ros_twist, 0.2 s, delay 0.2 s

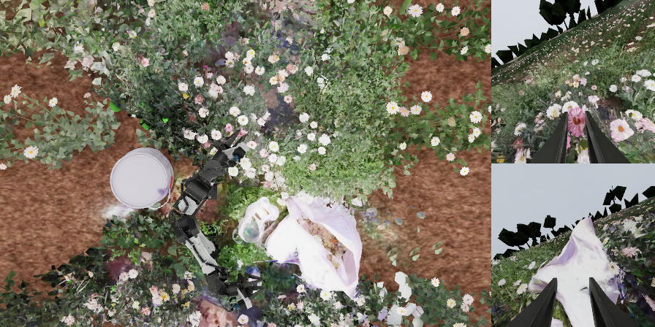R 229 -246 367, 96 21 19, 27 -88 -38, 44. L 141 342 573, 60 77 -21, 69 -63 -35, 23. Camera 126 266 2015, 2 -2 -100, 100 0 2

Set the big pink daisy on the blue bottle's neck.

right_twist: {linear: {x: 0.000, y: 0.000, z: 0.000}, angular: {x: 0.00, y: 0.00, z: 0.00}}
right_gripper: {position: 0.044}
left_twist: {linear: {x: 0.000, y: -0.011, z: 0.003}, angular: {x: 0.02, y: -0.04, z: 0.00}}
left_gripper: {position: 0.022}
